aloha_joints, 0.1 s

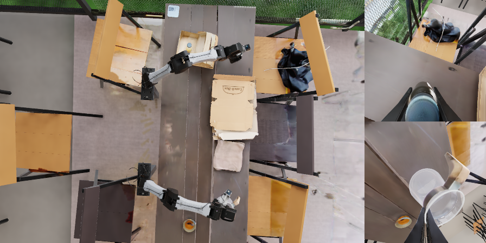R joints -12 130 128 -73 5 -74, 487 -430 156, 25 -13 -96, 84 -47 28, 5. L joints 19 135 111 -26 0 -1, 578 510 89, 60 21 -77, 33 -94 0, 40. Camera 228 8 1987, 0 3 -100, 100 4 0
[0.338, 2.361, 1.941, -0.460, 0.000, -0.011, 0.42, -0.213, 2.267, 2.237, -1.271, 0.081, -1.297, 0.06]

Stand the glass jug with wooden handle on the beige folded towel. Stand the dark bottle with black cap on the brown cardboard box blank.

[0.339, 2.376, 1.946, -0.461, 0.002, -0.012, 0.30, -0.212, 2.252, 2.223, -1.266, 0.087, -1.297, 0.00]
